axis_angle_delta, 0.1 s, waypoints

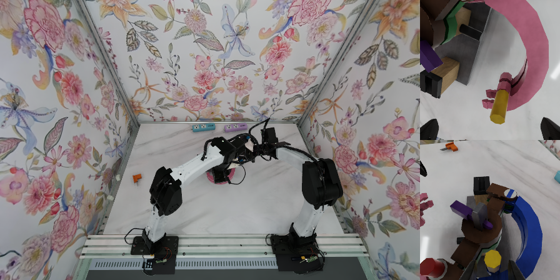R 398 -78 141, 18 86 -47, 98 -21 -1, 28. L 287 37 156, 25 15 -96, -93 -23 -28, 93. Camera -128 70 892, 63 -1 -77, -1 -100 0

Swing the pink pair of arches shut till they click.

right position: 0.3 1.3 -0.5; rotation: -0.34 -0.83 -0.44 0.7; gripper: 2.8
left position: 0.0 0.0 0.0; rotation: 0.06 0.96 0.26 0.3
